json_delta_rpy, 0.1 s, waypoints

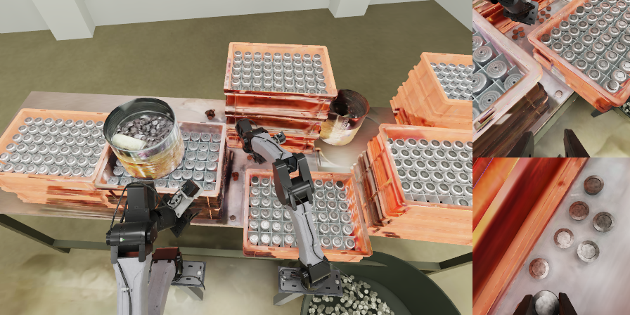R 489 -90 54, 41 -45 -80, -85 -50 -16, 23. L 132 145 275, 55 -55 -64, -71 -70 -1, 26. Camera -149 15 969, 55 3 -83, 6 -100 1

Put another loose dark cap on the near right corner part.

{"right": {"position": {"x": -7.4, "y": -9.4, "z": 20.1}, "rotation": {"roll": -0.1, "pitch": 0.6, "yaw": 0.0}, "grip": 0.14}, "left": {"position": {"x": -0.9, "y": -0.6, "z": 0.0}, "rotation": {"roll": 0.4, "pitch": 0.0, "yaw": -0.2}, "grip": 0.29}}
